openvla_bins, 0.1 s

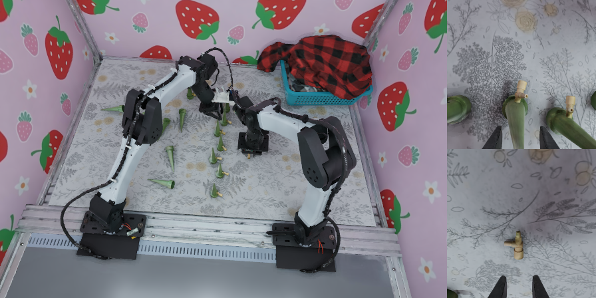R 97 18 947, -3 49 87, 99 11 -3, 22. L -14 -133 1011, 46 56 69, -16 82 -56, 32. Camera 876, 2 -49 -87

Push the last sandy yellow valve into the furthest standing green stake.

128 128 128 128 128 128 61 126 122 129 131 128 122 94
